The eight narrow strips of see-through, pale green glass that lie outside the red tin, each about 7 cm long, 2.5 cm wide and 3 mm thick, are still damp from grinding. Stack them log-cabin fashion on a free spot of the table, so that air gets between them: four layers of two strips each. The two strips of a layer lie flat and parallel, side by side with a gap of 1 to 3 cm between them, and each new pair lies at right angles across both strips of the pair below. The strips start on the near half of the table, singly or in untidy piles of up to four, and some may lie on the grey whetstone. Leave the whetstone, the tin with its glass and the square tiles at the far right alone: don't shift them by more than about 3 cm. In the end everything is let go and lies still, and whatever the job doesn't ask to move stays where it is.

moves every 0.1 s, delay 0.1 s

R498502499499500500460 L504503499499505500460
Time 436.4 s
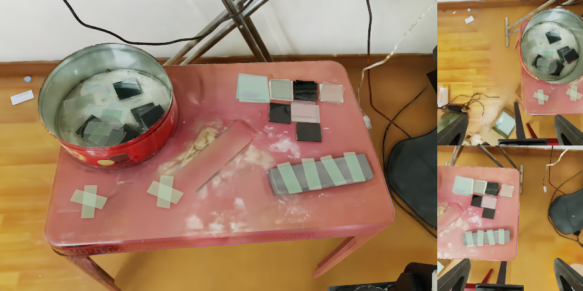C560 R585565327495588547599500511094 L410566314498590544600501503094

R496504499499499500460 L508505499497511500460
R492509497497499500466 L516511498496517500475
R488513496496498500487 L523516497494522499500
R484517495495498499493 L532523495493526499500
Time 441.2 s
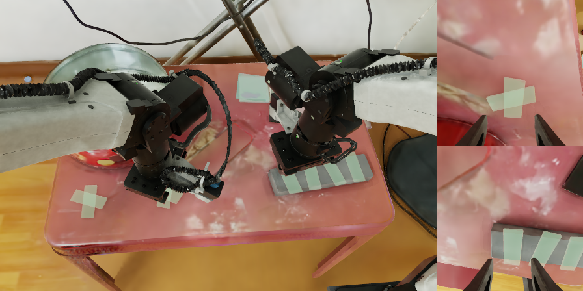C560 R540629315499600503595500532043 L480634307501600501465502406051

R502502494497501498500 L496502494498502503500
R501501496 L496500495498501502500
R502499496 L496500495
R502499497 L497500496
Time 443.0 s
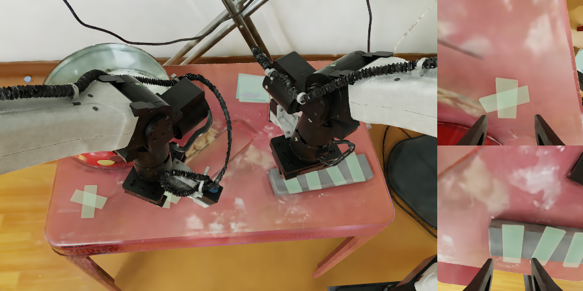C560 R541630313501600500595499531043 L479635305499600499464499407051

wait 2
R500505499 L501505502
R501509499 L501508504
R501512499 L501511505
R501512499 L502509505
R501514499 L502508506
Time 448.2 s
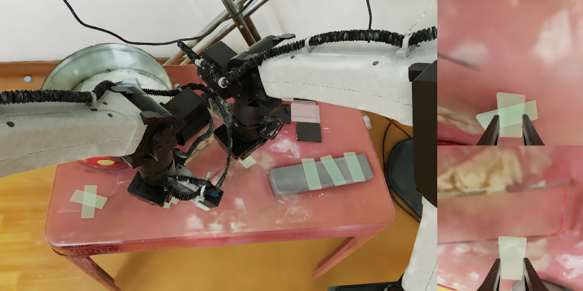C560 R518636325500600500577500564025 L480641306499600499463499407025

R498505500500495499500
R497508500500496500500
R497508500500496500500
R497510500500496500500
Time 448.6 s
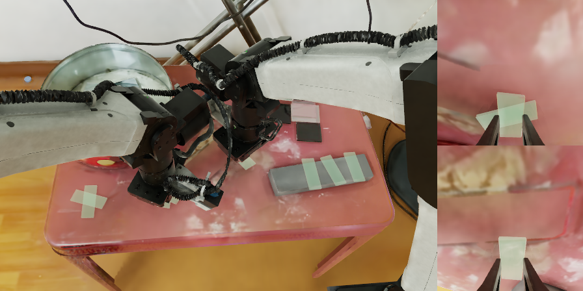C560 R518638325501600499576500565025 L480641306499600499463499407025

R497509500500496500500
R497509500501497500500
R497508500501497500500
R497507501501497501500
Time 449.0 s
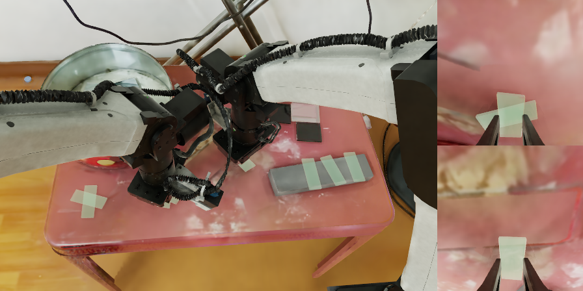C560 R518640325501600499575500566025 L480641306499600499463499407025

R497505501501497501500
R497503500501497500500
R497502501501497500500
R497502501500497500500
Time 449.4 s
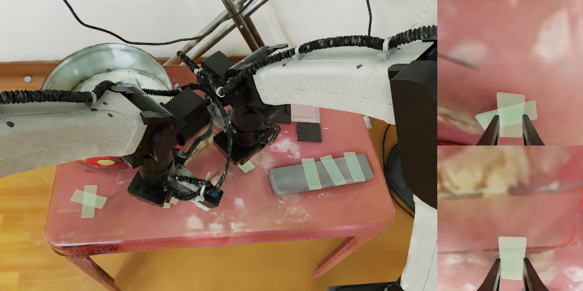C560 R518641325501600499575500566025 L480641306499600499463499407025

R497502500500497500500
R497501500500497500500
R497499501
R497499501
R498499501
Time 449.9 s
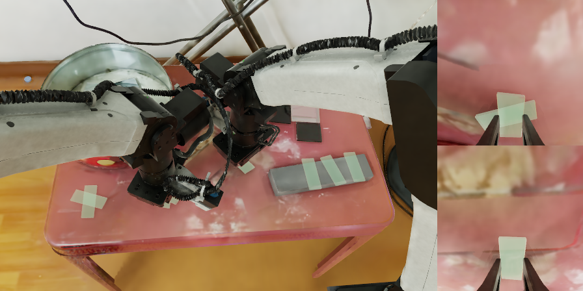C560 R517642325501600499574500567025 L480641306499600499463499407025

R498499502
R498499502
R498499502
hold
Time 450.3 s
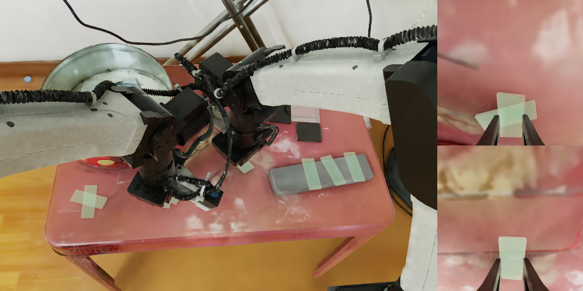C560 R517642325501600499573500568025 L480641306499600499463499407025

hold
hold
R500499500500500500514
R500499500500500500511
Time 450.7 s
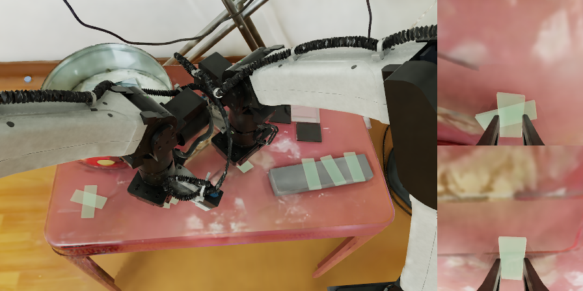C560 R517642325501600499573500568029 L480641306499600499463499407025

R501499500500500500507
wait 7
R499492501502500502500 L501494502501500499500
R497485503504500504500 L503487504503500497500
R496477505506501505500 L505480505505500495500
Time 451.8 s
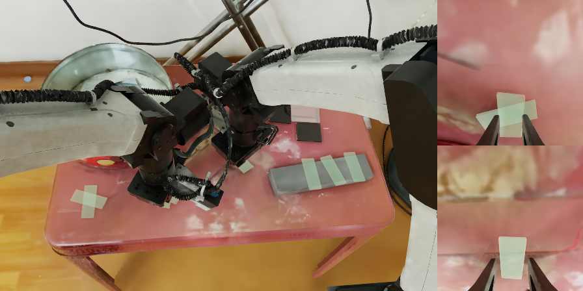C560 R517642325501600499573500568036 L480640306499600500463499407025

R494468507508501507500 L505474506507500494500
R501465504507504506500 L509477507505502495500
R509466500505508505500 L512483506503505498500
R524471494502514502500 L519490507500509500500
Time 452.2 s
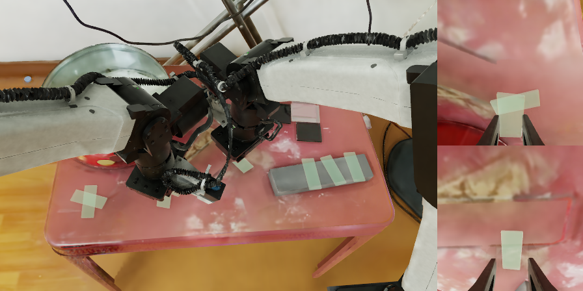C560 R515634327496600505574500568036 L482633309504600505462507408025

R537475487499519500500 L523496506498512502500
R549481483497523498506 L527503504497515504500
R552483482496525498506 L529510500495518506500
R544487483497522498500 L523511497495516506500
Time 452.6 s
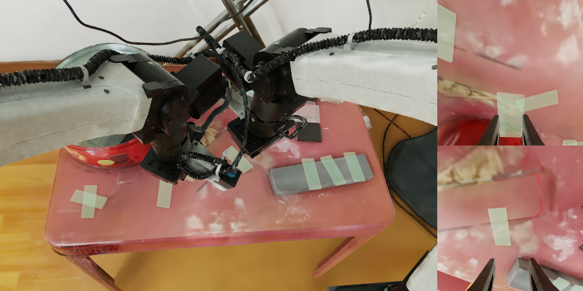C560 R524629324496600505582500557040 L490629313506600507454509412025

R544491483497522498500 L523511499495516506500
R543496483497522498500 L522512499495516506500
R542498483497522498500 L522513500495516505500
R537499485497520498500 L519515497495514505500
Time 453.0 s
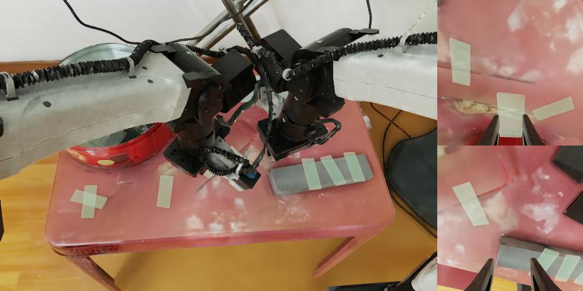C560 R538627320499600502593500537041 L500629316504600504440506420025

R530500486498517499500 L514515495495512505500
R526501487498514499500 L512515495496511505500
R523502488499513499500 L510515494496509505500
R517500491499510500500 L508515494496507504500
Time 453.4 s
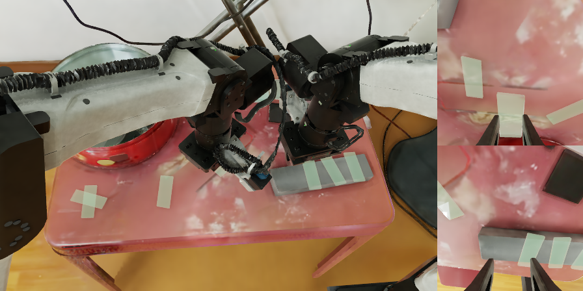C560 R546628318500600500597500525041 L504630318502600503432503426025

R515501492500509500500 L506515494496506504500
R513501494500509500500 L505515494497506504500
R513502493500509500500 L506515493497506504500
R511502495501509501500 L506516493497505503500
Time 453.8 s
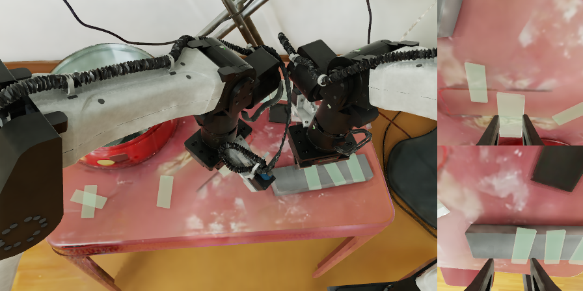C560 R549629316501600498598499520041 L506631318502600502430502429025

R511502495501508501500 L507516494497505503500
R508500496502507501500 L505516494497504503500
R505499499503506502500 L504515494497503503500
R503498499503505502500 L502514493497503503500
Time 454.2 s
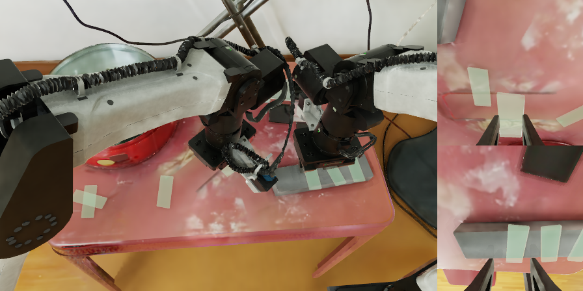C560 R551630315502600497599499516041 L507631318501600502428502431025

R503498500503505502500 L502513493497503503500
R503498500503504501500 L502513493497503503500
R503498499503504501500 L502514493497502503500
R502498500502503501500 L501513493497502503500
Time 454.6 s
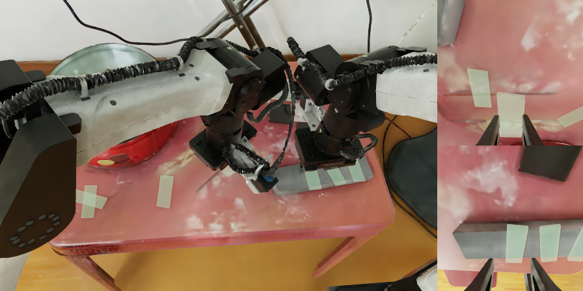C560 R552630315501600498599499514041 L507633318500600501427501432025

L500508495
L500502498
hold
hold
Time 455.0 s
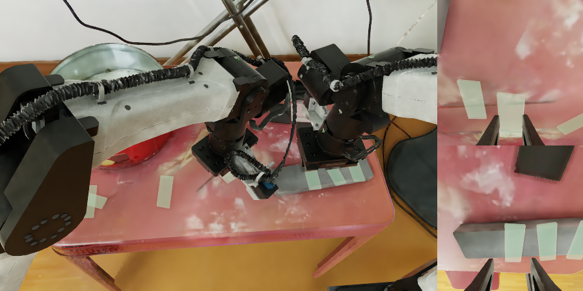C560 R552629315501600500599499512041 L507635317498600499426498433025

hold
R502507498500501500500 L501503503
R503511498 L502506506
R503513498500502500500 L502508506
R501509502 L500511505
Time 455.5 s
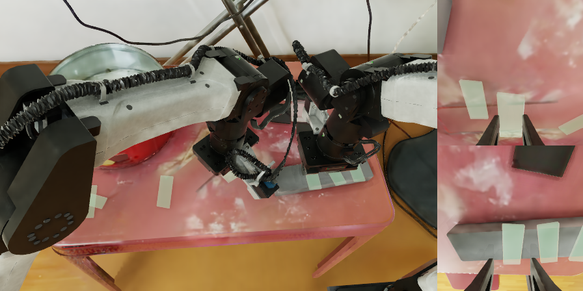C560 R553632314501600499599499511041 L508636317498600499426498433025

R499508503 L499511504
R499508503 L500511504
R500509502 L500512504
R500510501 L500515504
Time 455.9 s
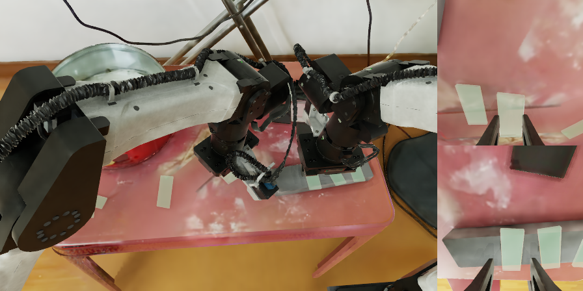C560 R553633315500600501599500510041 L508637317497600498426497433025

R500509500 L500515503
R500508500 L499514503
R500507500 L499511503
R500507499 L499510503
